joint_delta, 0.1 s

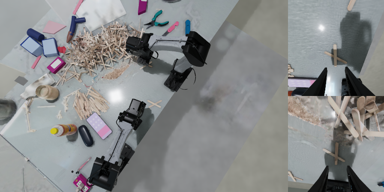R joints 15 80 47 -58 0 0, 205 -256 61, -1 1 -100, 25 -97 -1, 45. L joints -76 87 52 -56 1 16, 58 78 59, -1 1 -100, -100 3 1, 45. Camera 4 45 1093, 8 -12 -99, -81 -58 0

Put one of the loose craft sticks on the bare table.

R500500500500500500499 L509489481505501508479
